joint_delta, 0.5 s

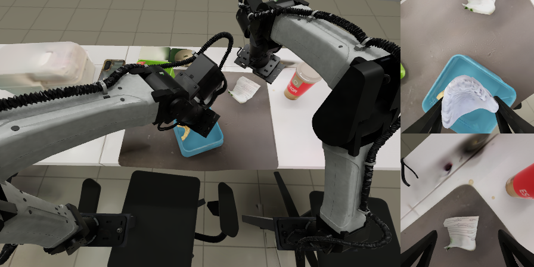R joints 21 135 125 -68 21 59, 491 -185 90, 29 -27 -92, -64 -77 2, 94. L joints -47 104 78 -41 -4 -11, 301 10 97, 32 -23 -92, -58 -82 0, 70. Camera 59 8 546, 40 0 -92, 2 -100 1

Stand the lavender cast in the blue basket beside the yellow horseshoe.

R500500500500500500501 L509550497552506513495
